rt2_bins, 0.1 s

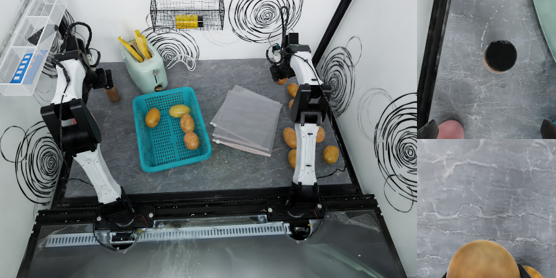R 590 -349 71, 40 -4 -91, 20 -97 13, 52. L 479 423 168, 41 9 -91, 20 -98 0, 91. Camera -198 27 901, 49 -3 -87, -5 -100 1

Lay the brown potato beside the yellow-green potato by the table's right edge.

0 128 128 126 128 129 128 204 128 128 128 128 128 128 0
